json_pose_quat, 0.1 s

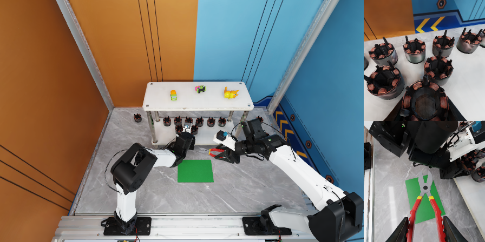R 249 -95 217, 19 73 -65, 97 -26 -1, 46. L 430 30 98, 87 -24 -43, -26 -97 0, 50. Camera -133 65 874, 66 0 -76, 0 -100 0
{"right": {"position": [0.249, -0.095, 0.217], "rotation": [0.258, -0.724, -0.550, -0.328], "gripper": 0.046}, "left": {"position": [0.430, 0.030, 0.098], "rotation": [0.070, 0.837, -0.111, 0.531], "gripper": 0.050}}

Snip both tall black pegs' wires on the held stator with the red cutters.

{"right": {"gripper": 0.045}, "left": {"position": [0.428, 0.040, 0.082], "rotation": [0.058, 0.841, -0.104, 0.528], "gripper": 0.008}}
